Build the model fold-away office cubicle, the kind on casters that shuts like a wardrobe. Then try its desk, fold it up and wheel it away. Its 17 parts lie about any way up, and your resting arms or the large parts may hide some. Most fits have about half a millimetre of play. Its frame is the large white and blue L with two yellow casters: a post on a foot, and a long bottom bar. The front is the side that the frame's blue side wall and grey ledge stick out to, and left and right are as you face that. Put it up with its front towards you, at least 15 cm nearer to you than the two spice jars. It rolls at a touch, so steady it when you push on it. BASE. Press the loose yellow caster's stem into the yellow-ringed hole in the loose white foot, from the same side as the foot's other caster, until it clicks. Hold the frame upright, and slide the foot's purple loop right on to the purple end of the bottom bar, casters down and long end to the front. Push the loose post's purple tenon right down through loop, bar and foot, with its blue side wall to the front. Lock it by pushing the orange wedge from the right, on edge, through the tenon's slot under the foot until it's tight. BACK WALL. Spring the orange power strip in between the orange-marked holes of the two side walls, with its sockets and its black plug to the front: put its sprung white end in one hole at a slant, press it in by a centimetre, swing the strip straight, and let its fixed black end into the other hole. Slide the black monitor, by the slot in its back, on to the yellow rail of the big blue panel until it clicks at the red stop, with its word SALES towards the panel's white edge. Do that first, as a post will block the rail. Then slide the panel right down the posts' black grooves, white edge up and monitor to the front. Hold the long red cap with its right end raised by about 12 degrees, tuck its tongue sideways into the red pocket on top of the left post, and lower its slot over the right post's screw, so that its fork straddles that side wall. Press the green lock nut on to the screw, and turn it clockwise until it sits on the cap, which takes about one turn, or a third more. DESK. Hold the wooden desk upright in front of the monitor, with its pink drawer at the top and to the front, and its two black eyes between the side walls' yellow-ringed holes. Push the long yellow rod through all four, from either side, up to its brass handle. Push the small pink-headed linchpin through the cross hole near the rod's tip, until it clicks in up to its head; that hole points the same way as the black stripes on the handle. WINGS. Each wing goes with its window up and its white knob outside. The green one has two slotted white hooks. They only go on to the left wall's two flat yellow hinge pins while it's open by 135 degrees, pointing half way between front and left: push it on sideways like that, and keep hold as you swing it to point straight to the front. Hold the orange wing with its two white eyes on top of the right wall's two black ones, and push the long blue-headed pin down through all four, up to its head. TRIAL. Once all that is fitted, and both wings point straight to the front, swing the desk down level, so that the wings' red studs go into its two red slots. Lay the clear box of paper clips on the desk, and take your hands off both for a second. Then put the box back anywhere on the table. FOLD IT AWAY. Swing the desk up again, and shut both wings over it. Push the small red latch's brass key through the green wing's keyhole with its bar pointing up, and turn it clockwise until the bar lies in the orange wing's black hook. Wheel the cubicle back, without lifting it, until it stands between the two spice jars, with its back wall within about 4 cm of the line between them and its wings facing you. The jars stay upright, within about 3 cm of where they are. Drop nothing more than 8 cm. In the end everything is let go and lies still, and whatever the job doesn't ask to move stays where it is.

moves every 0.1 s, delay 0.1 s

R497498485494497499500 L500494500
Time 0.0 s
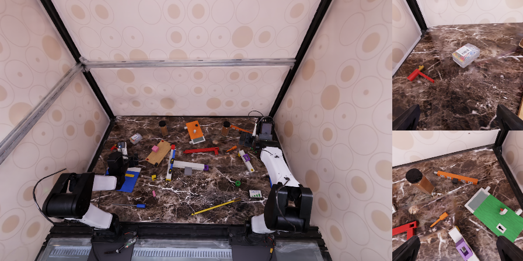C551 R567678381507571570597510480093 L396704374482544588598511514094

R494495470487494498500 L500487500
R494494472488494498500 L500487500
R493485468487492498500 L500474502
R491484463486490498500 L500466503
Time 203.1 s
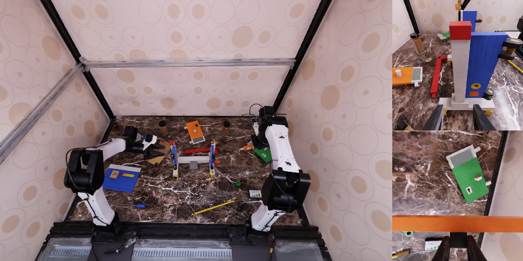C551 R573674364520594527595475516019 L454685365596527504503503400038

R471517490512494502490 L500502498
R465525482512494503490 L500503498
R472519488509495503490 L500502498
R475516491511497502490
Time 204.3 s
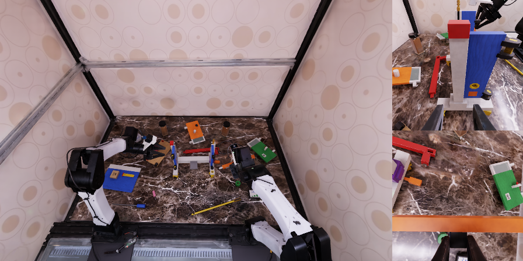C551 R546689346509578562593471523020 L454685365596526503503501400038

R480518490510501501490
R480518489511502502490
R479519488512503502490
R482517488510502501490
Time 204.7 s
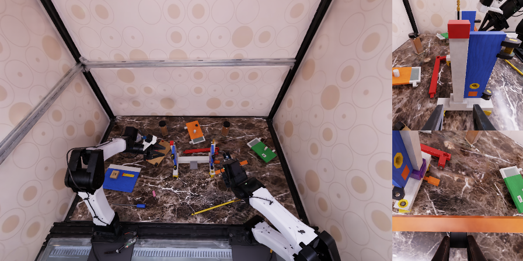C551 R537694340506571570592469523020 L454685365596526503503501400038

R482517487510503502490
R481516487512504502490
R481517485512502501490
R480517484512502502490
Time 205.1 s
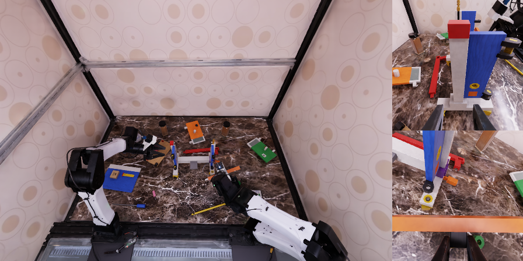C551 R528699334501564577591469525020 L454685365596526503503501400038

R480515484514503503490
R475516481515502504490
R484513486512503503490
R482508494508505505490
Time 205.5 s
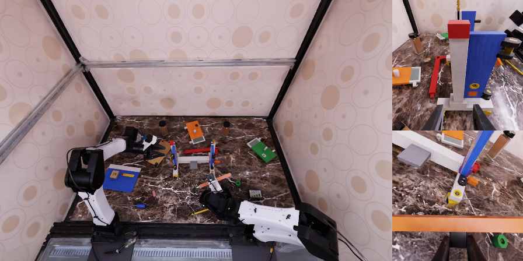C551 R518704327495555583591468527020 L454685365596526503503501400038

R476504499504504506490
R466505499501502506490
R460499507494500507490
R462495516487500507490
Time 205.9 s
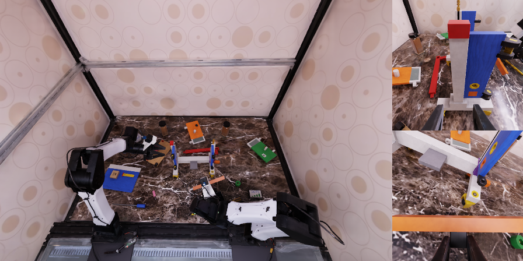C551 R508705327494554584593472525020 L454685365596526503503501400038

R472497515486500505490
R478502514483498501490
R482509510480495497490
R483509512479495497490
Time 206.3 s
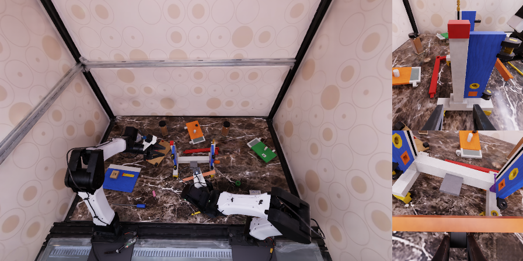C551 R498700335489563577596487524020 L454685365596526503503501400038

R482507512478494498490
R483509509479493498490
R485512507479493497490
R491515500483494496490
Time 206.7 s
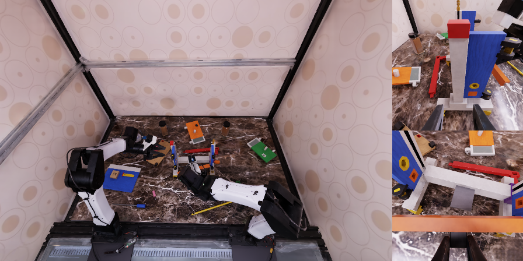C551 R491696342484573566596496527020 L454685364596526503503501400038

R493515498484494495490
R494515498485495496490
R494513501486496496490
R495512501488496497490
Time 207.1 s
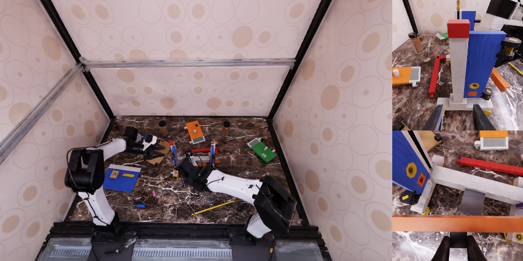C551 R488696344482580558596500530020 L454685364596526503503501400038

R497513498489496496490
R502513498490496496490
R505513500491497496490
R508513501492497496490
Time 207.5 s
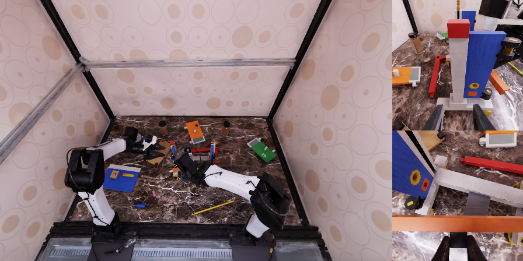C551 R487696345481583553595502531020 L454685364596526503503501400038

R506513500493497496490
R504513498494497496490
R502512497495497496490
R501512497495497496490
